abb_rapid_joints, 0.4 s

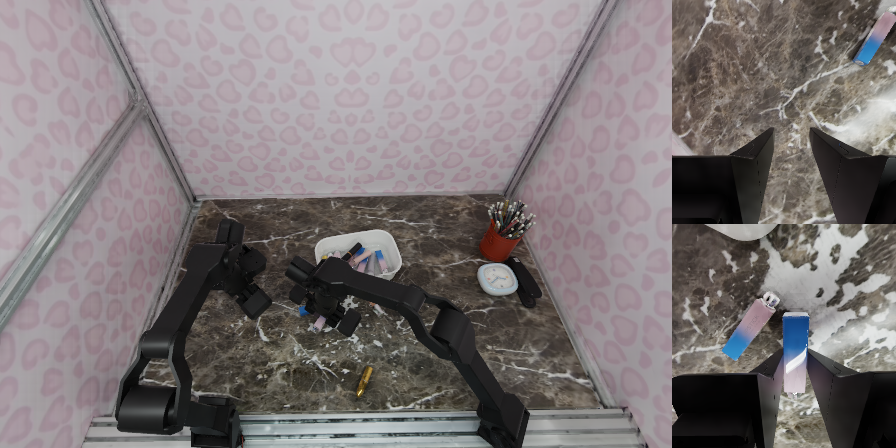R joints 6 131 109 -61 0 88, 265 88 39, 6 10 -99, -53 -84 -12, 16. L joints 52 83 66 -59 0 41, 298 282 131, 25 -1 -97, -69 -71 -17, 32. Camera -112 56 884, 64 -1 -77, -2 -100 0
T_ROB_R: MoveAbsJ [5.9,131.1,109.0,-60.9,-0.4,88.1], vmax, fine, tool0;
T_ROB_R: g_MoveTo 16.2;
T_ROB_L: MoveAbsJ [51.7,83.2,66.4,-59.0,-0.4,40.7], vmax, fine, tool0;
T_ROB_L: g_MoveTo 32.2;

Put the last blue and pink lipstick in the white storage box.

T_ROB_R: MoveAbsJ [5.8,129.6,112.5,-65.9,-0.5,88.1], vmax, fine, tool0;
T_ROB_R: g_MoveTo 0.0;
T_ROB_L: g_MoveTo 31.7;
